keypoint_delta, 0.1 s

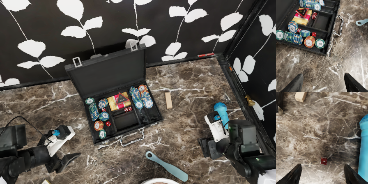R 266 699 184, -18 83 52, 95 0 32, 76. L -225 649 143, 59 70 41, 59 -3 -80, 73. Camera 766, 0 88 48, 100 0 0

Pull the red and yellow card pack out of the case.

R499485501486500479486500504 L516503528499499506505494500
